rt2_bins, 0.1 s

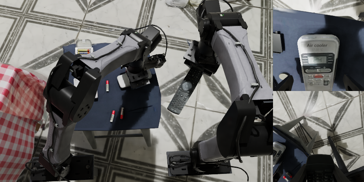R 286 -234 137, 6 -5 -100, -56 -83 0, 42. L 324 -23 14, 6 6 -100, -94 -32 -7, 86. Camera -43 -28 814, 36 0 -93, -4 -100 -1

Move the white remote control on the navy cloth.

0 128 128 128 128 128 128 194 128 127 126 128 128 128 16
